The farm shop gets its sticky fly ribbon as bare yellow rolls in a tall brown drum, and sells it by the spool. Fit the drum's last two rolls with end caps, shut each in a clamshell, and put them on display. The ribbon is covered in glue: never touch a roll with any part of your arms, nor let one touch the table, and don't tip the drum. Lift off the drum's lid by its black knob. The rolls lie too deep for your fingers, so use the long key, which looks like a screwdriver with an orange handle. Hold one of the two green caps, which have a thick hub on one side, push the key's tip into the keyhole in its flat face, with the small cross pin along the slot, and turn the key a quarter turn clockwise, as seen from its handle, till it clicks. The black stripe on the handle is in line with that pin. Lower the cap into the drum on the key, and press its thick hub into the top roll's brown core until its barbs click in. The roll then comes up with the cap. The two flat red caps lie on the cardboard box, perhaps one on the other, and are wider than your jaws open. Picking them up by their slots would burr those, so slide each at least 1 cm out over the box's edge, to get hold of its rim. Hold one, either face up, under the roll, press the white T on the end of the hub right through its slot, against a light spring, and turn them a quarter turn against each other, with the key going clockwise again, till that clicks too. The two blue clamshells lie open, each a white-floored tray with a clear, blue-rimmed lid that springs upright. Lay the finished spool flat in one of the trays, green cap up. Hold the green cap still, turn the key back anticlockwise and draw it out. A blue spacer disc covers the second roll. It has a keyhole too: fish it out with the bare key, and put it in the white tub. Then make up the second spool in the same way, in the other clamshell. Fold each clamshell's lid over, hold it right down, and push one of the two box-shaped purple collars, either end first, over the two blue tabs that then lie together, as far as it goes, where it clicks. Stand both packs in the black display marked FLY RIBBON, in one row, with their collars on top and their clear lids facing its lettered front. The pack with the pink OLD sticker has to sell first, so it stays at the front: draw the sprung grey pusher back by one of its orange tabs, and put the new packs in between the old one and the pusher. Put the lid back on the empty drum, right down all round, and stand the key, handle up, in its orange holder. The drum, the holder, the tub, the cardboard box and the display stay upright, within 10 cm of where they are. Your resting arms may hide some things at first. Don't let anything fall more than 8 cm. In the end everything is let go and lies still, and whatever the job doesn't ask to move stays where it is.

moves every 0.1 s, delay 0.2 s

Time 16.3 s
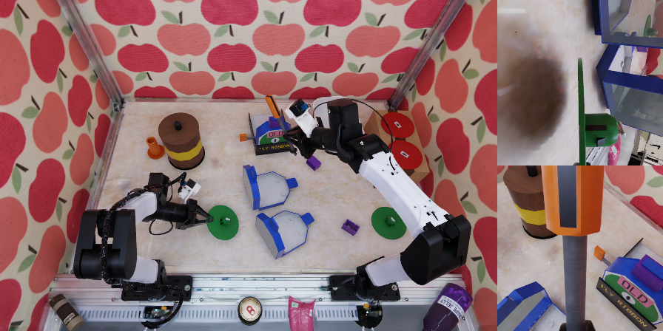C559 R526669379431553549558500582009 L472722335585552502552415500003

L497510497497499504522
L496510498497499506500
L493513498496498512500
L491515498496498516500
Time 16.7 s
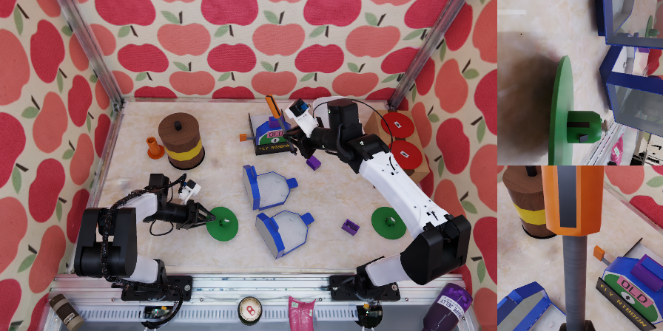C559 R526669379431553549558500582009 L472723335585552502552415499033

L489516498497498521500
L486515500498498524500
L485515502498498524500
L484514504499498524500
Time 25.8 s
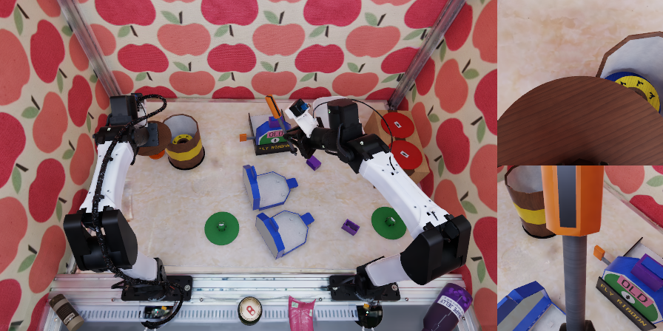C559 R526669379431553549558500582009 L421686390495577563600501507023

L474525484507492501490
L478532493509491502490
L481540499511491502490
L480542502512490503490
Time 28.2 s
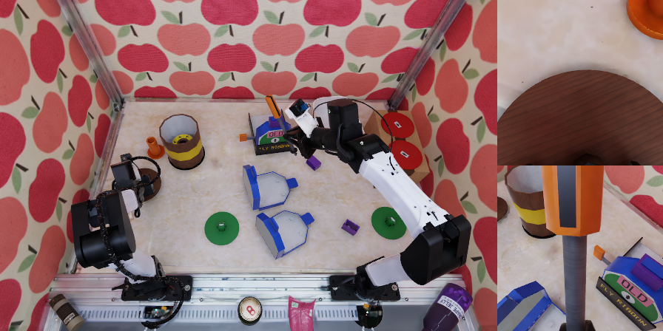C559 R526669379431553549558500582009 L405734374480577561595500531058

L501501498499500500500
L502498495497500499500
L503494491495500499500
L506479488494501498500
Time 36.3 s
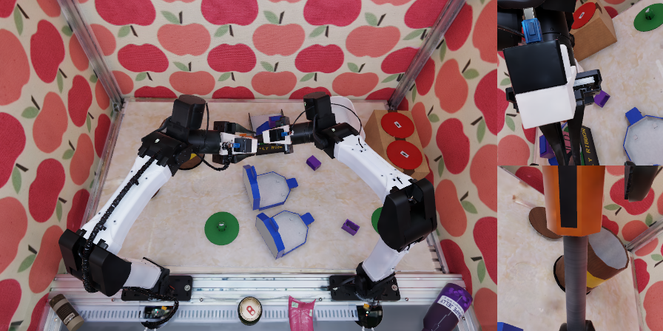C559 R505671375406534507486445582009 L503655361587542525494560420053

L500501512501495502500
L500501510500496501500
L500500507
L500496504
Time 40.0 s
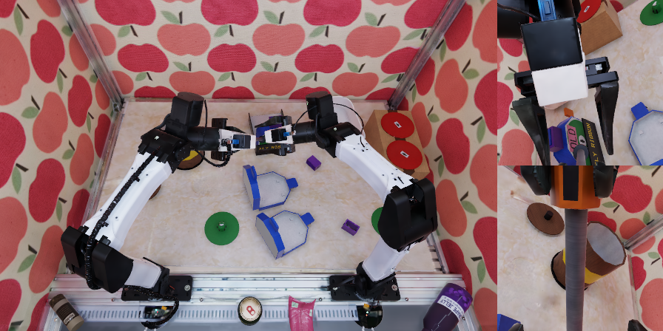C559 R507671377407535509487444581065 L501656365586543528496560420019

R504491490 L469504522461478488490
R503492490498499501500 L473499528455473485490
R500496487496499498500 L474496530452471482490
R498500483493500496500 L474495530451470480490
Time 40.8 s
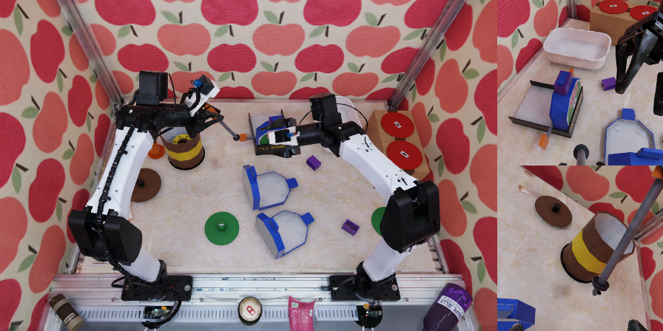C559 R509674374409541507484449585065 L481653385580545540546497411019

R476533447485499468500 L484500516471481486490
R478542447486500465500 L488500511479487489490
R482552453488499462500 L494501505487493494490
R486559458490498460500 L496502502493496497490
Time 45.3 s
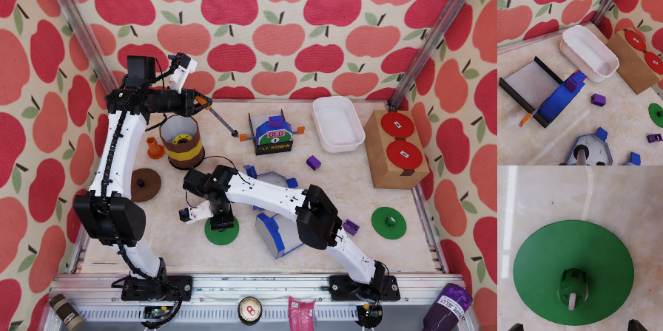C559 R477724334494600498481501598065 L473651394577546544563455437019

R502528503501504499500
R505530501500502497500
R506525500499501497500
R507521500499501496500
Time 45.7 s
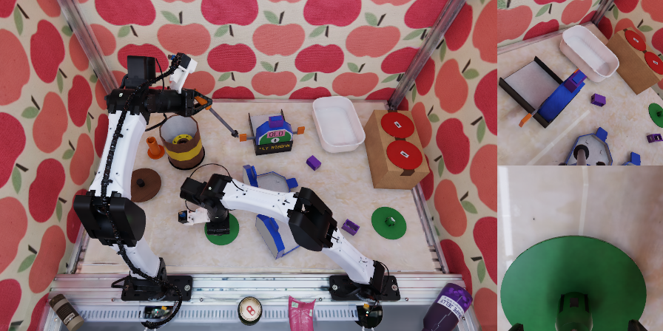C559 R476731334496600501491499600065 L473651394577546544563455437019

R508516499499501496500
R508513499499501497500
R508512499499500497500
R508511499499500497500
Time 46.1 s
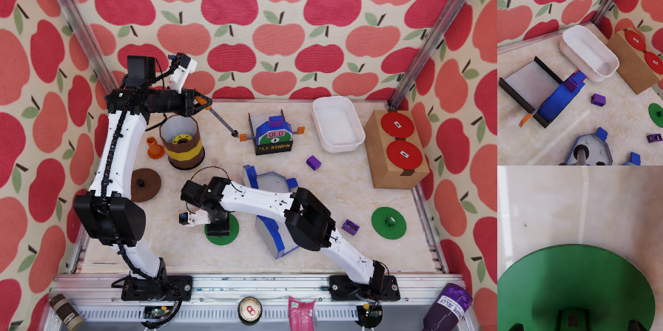C559 R476734334496600501492499600065 L473651394577546544563455437019

R507509499499500497500
R507509499499500497500
R507508499499500497500
R506506500
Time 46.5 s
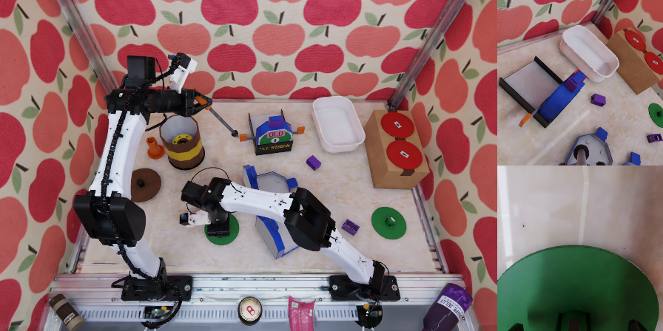C559 R477735333497600501492499600065 L473651394577546544563455437019

R503504500
R502502500
hold
hold
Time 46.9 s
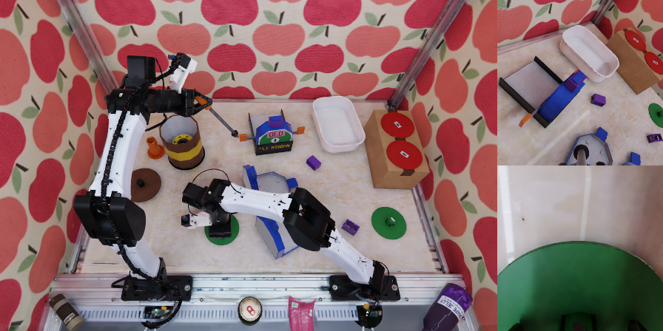C559 R478737333499600500492500600065 L473651394577546544563455437019

hold
hold
R500500500500500500460
R500500500500500500460
R500499500500500500460
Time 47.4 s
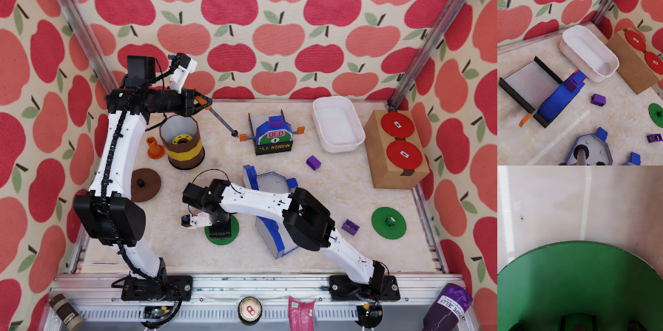C559 R478737333499600500492500600057 L473651394577546544563455437019

R500500500500500500473
R500500500500500500475
R500500500500500500475
R500500500500500500475
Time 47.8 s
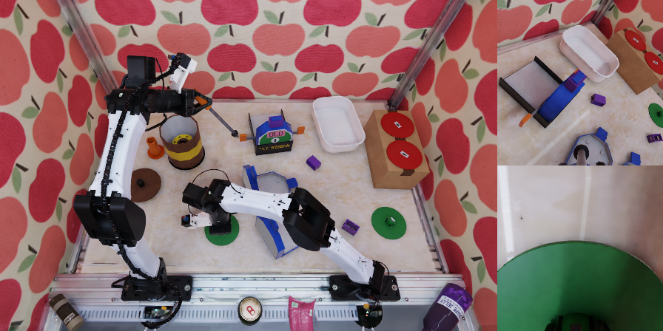C559 R478737333499600500492500600026 L473651394577546544563455437019

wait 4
R502496499500500499490 L500501499497499499490
R505492498499500498490 L500502498494498497490
R503481498 L498503498488497494490
R501470499499500500490 L497503497483495492490
R495452501502501509490 L496504497478493489490
R491439503504502518490 L496502497475492488490
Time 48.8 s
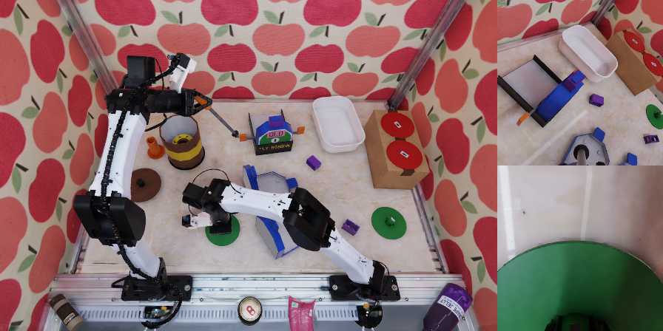C559 R479736333501600499492501600026 L473652394577547543563451440019

R495419501506503529490 L496499496474492487490
R493398502508504539490 L496497496474492487490
R494387504510504546490 L496499495473492487490
R492387505511503548490 L497500494472491487490
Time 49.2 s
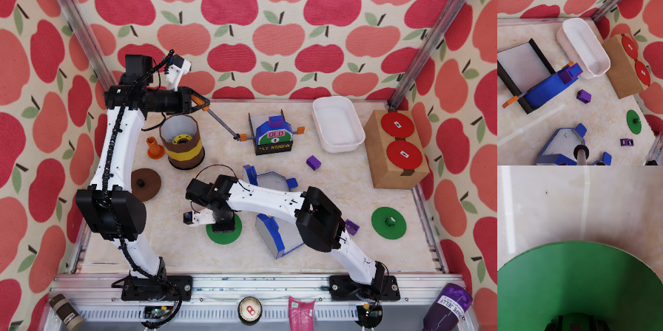C559 R481725331492600501493498600026 L471654395578548540562434457019

R492394505512501548490 L497500494472491486490
R492398505513499548490 L497500494472491486490
R496403512516496550490 L497499494472491486490
R501402519520494553490 L497499495472491487490
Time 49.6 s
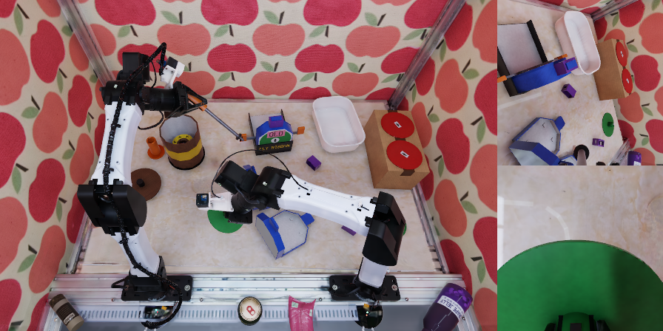C559 R485697331455589512499486599026 L470654395580548536557421479019

R511409531526492555490 L497499494471491487490
R517412537532490556490 L497499494471492486490
R526422543541489553490 L497500494471491486490
R531426545550488549490 L497500494471491486490
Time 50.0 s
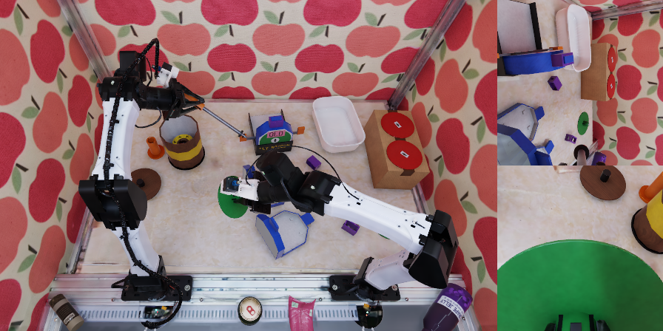C559 R492681338425563522507475597026 L468655396582548533549413503019

R535427545561489543490 L498500495474492488490
R539425543569490538490 L500498496476492488490
R539430540570492530490 L505499495482494491490
R542443540569495523490 L511499494486495493490
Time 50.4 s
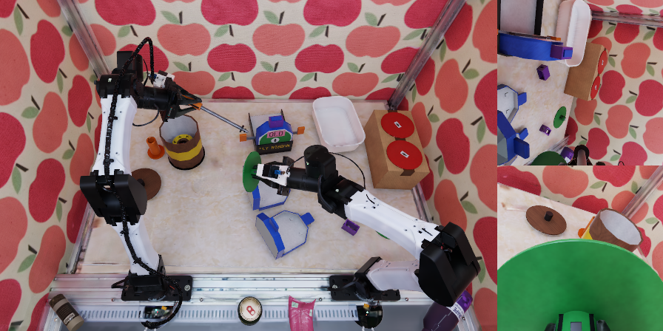C559 R505677355410527534518452586026 L466656396583546530539412526019

R537454531558498516490 L517501492491497495490
R528459520548498511490 L522499488494499496490
R515460503535497508490 L525492484498500497490
R505461492524497506490 L524486483
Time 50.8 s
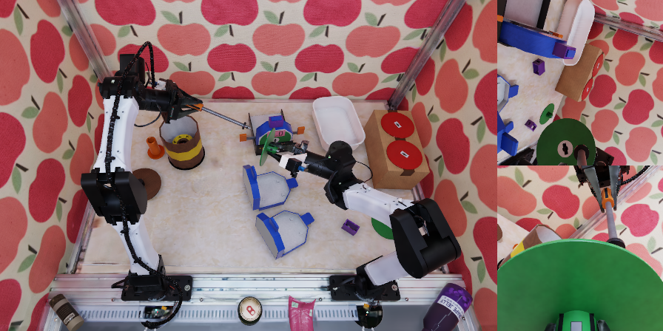C559 R516674372408497540528426561026 L467660397584546528533415540019

R501464489518497505490 L517486485501500499490
R501470491514498505490 L511489487
R501471493513499504490 L506493491
R501473494512499504490 L504495492
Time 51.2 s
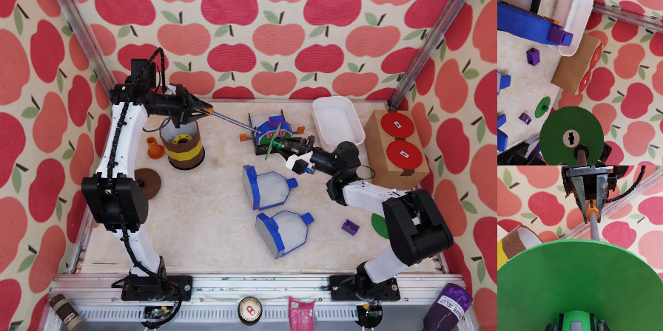C559 R518671373408490537529418550026 L474659394586544526532414540019

R501474494511499504490 L503493492
R501474494510499504490 L503492492
R501476495509500504490 L503492492
R501479496508500503490 L503492492
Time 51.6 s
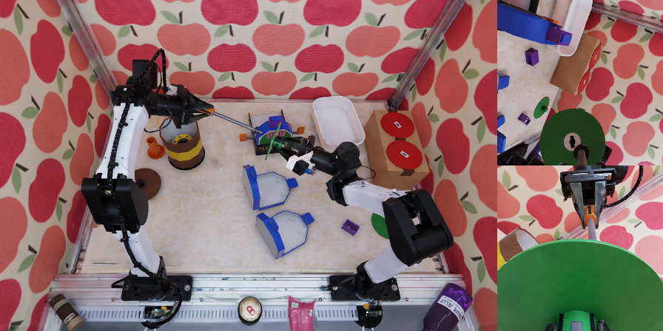C559 R518670373407488536529417547026 L474660393586544527531414540019

R501482497506500503490 L502493492
R501486498504500502490 L501496494
R500492499 L500500496
L500503499
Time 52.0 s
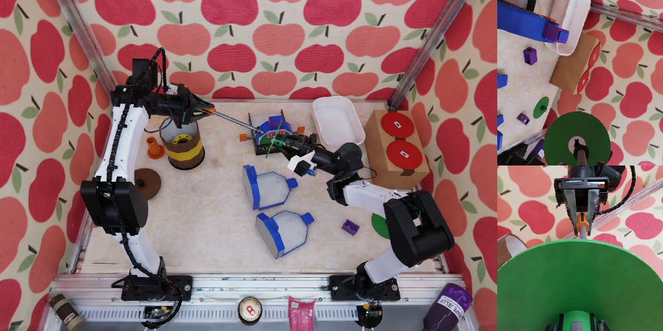C559 R519665372408483535531415542026 L475657392586544527532414539019

R500502501 L500504499
R500503502 L500503500
R500503501 L500502500
R499503501
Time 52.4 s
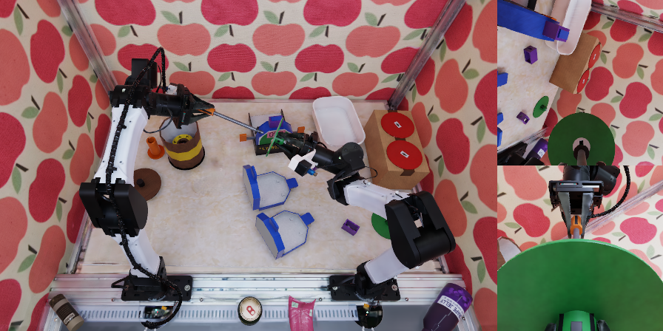C559 R519663371408482534532414540026 L475657391585544527532414540019

R500503501
R500503501
R500503501
R499503501
R500503501
R500503501
R500502501
R500502501
hold
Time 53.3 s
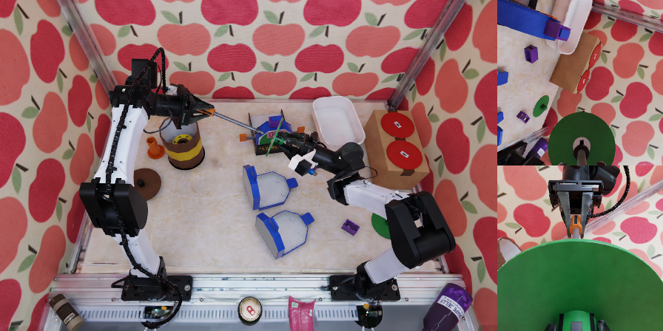C559 R519664371408482534532414541026 L475657391585545527532414541019

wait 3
R498500501
R497501503500501500490
R494500504
R490499505
R491500505
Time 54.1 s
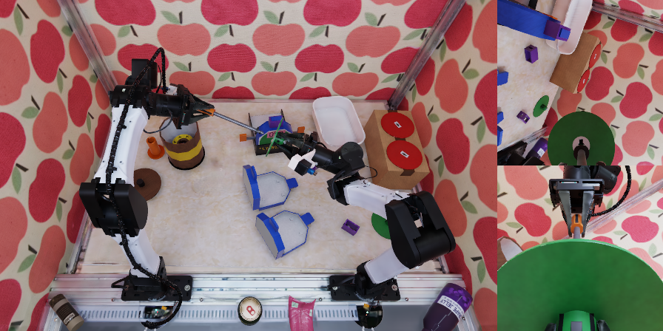C559 R519664372408482534532415541026 L475657391585545527532414541019

R490502506
R491503506
R489503506
R490503505
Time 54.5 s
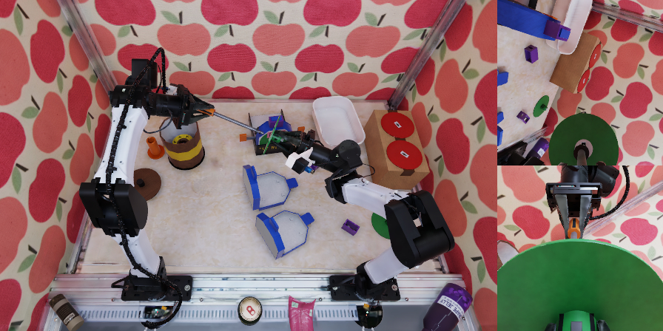C559 R516662372408482534532415541026 L475657391585545527532414541019

R491503506
R492503505
R493503505
R495503503
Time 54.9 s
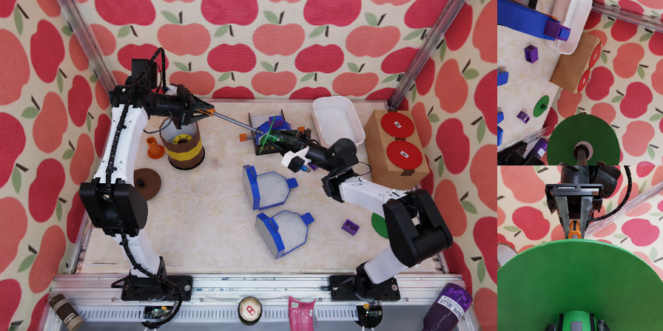C559 R514662373408482534532415541026 L475657391585545527532414541019

R496503504
R497504503
R497503503
R497503503
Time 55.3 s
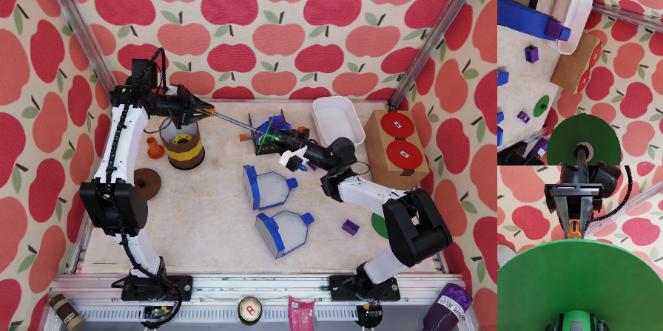C559 R513661373408482534532415542026 L475657391585545527532414541019

R497503503
R498503502
R499502501
hold
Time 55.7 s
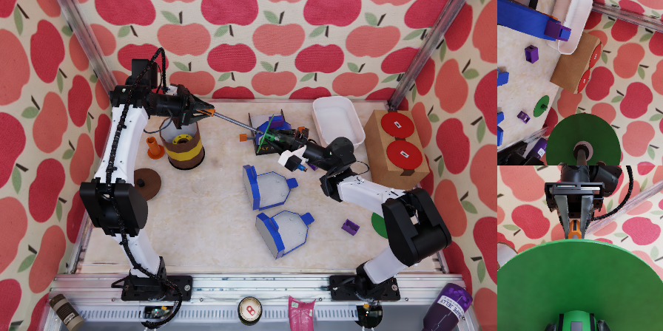C559 R512662373408482535532415541026 L475657391585545527532414541019

hold
hold
R498501501
R496501502
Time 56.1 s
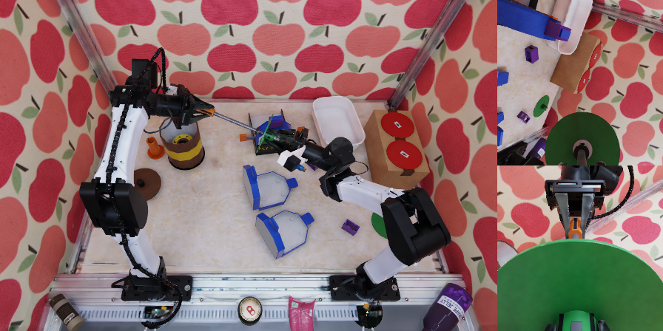C559 R512662374408483535532414541026 L475657391585545527532414541019

R493501503
R493498503
R492497503
R492498504
R494499504
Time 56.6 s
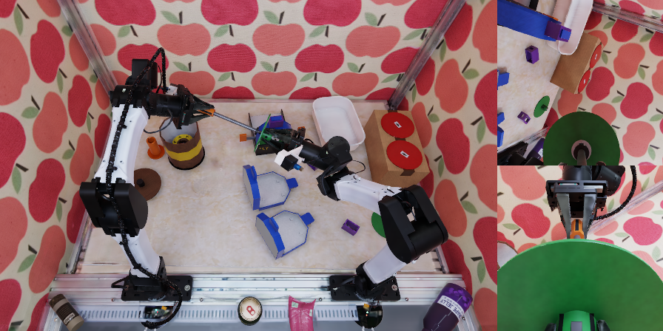C559 R510662374408482535532414541026 L475658391585545527532414541019

R494499503
R493498502
R494498502500499500490
R496498502
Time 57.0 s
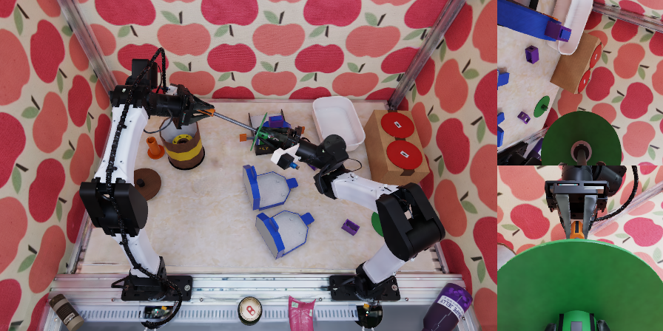C559 R508662375408482535532414541026 L475658391585545527532414541019

R497499501
R498499499 L502500498
R498499499 L502500498
R498499499 L502500498
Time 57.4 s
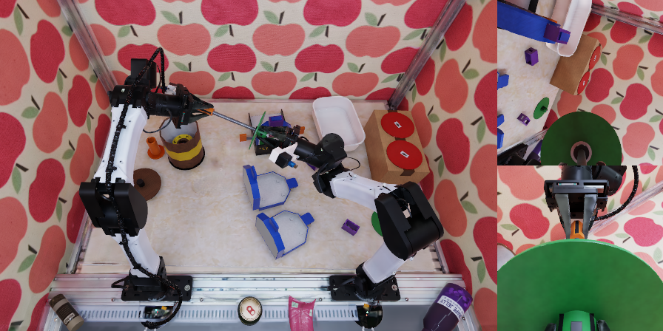C559 R507662376408483535532414541026 L474657392585545528532414540019

R498499499 L502500498
R498499499 L502500498
R498499499 L502500498
R499498499492498503490 L503501498
R499498499485497507490 L503500498
R499498499470494512490 L503500498
R500497500459491517490 L503500498
R500498500448489522490 L503500498
R500498500440488525490 L503500498
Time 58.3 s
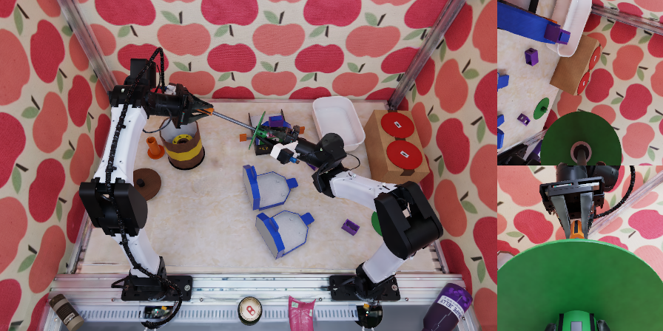C559 R507662376408483535535424554026 L474657392585545528532414540019

R500498501435488526490 L503500499
R500498501434488527490 L503500499
R500499501434488527490 L503500499
R501499502434488527490 L503500499
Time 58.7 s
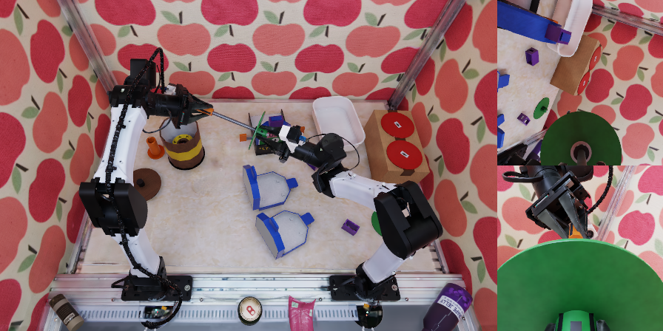C559 R507662376408482535539472588026 L474658392585545528532414541019

R501499502440490524490 L503499499
R501499501446491522490 L503500499
R501498501460494516490 L503500498
R501498501472496512490 L503500498499502500490
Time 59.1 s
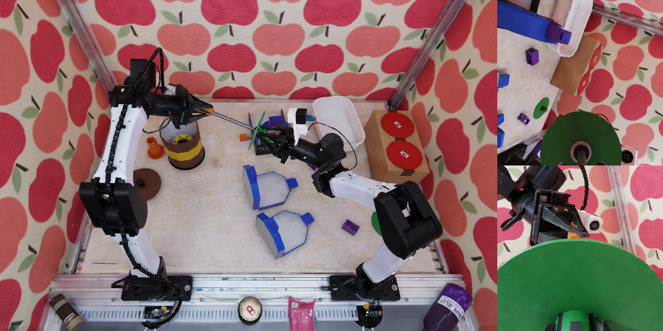C559 R507662376408482535528534590026 L474658392585545528532414541019

R501498501484499507490 L502500498
R500498500492500504490 L500499498
R500498500494501503490 L496497499
R500497500495501503490 L492495501503503500490
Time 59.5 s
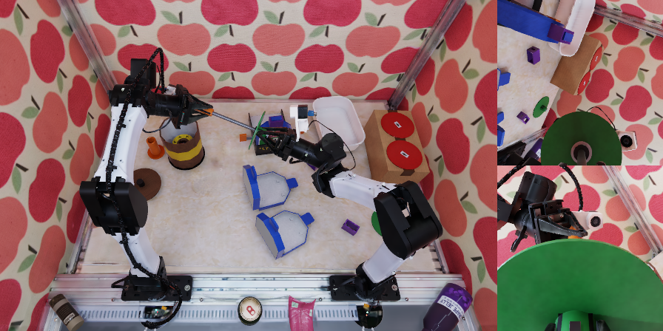C559 R507662376408482536520557580026 L474658392585546527531416544019

R501497500496501502490 L490494503504502500490
R502498501497501502490 L490493504505502499490
R503498501 L491493504506502499490
R504497501 L492492504508502499490
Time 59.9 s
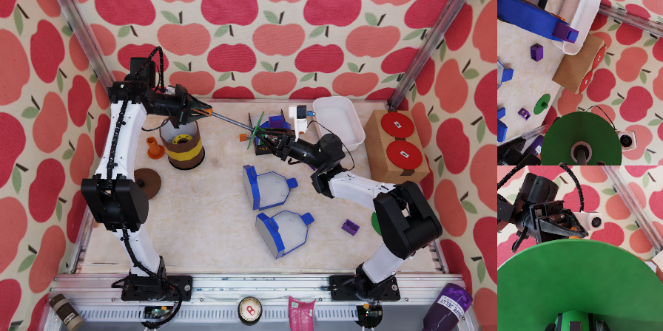C559 R506662376409482536519560577026 L473659392585547525532418547019

R504497501 L493491504509502500490
R504498501 L493491504509502500490
R504498501 L493491504509502500490
R503498500 L492491504509502500490
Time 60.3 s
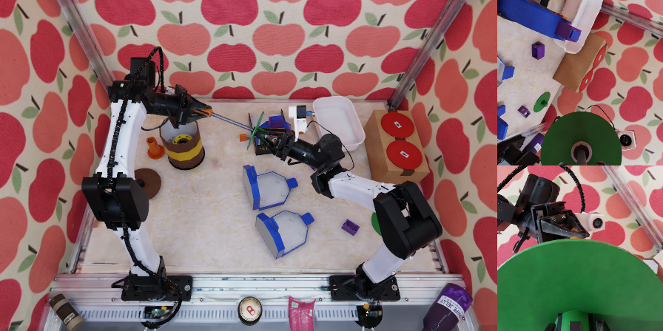C559 R506662376409482536518562576026 L473659392585547524532418548019

R502498499 L494491503509502500490
R502498500 L495492503508502500490
R503499501 L495493504508501500490
R503500501 L496494504507500500490
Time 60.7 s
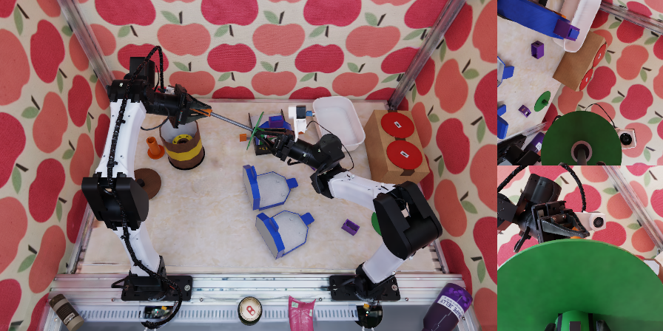C559 R506662376408482536518561577026 L473659392585547524532418547019

R503501502 L496496505506500500490
R503502502 L495496505505499501490
R502502502 L495497505505499501490
R502502502 L495497505505499501490
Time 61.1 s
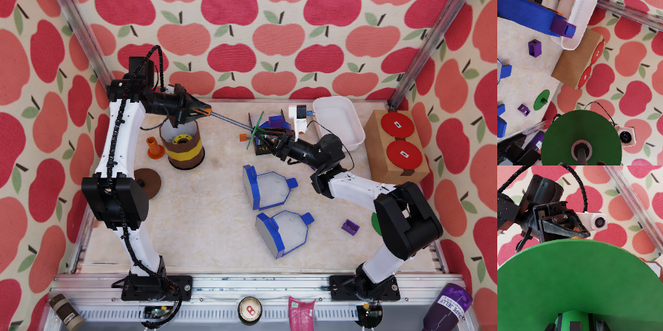C559 R506661376409481536518560578026 L473658391586545524532417545019

R502503502 L497497505505499501490
R502502502 L499497505505499501490
R502503502498501500532 L501498504505499501490
R502503502498501500532 L503498503505499501490
R502502501499500499527 L503499502503498501490
R498503496503498498500 L503503496496497500490
R501504491505497497500 L502503493493496500490
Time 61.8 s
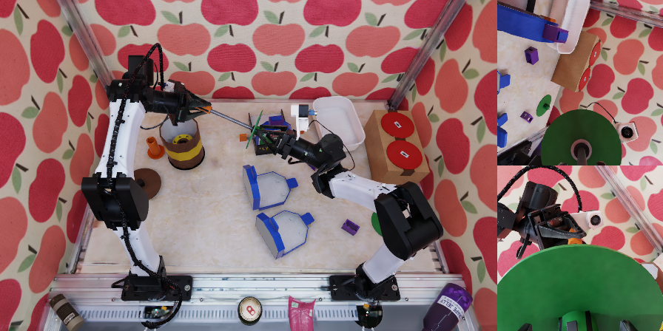C559 R507661377410480539518564575055 L473657393586544526533413536019

R506505488506497497500 L502503492492496501490
R523511484507501494500 L499501491495495504490
R539513480510505492500 L496500491497494507490
R551517475514513485500 L490496491504493515490
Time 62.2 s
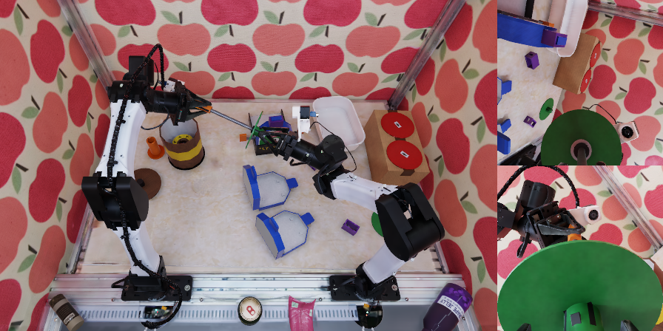C559 R509663376410482539519565574056 L473657394586543526534412532019

R555521473518518479500 L484492492511492522490
R556527469519522470538 L476486493519491531490
R558534471519525462538 L470480494526490537490
R559538475518525457521 L463481493529489541490
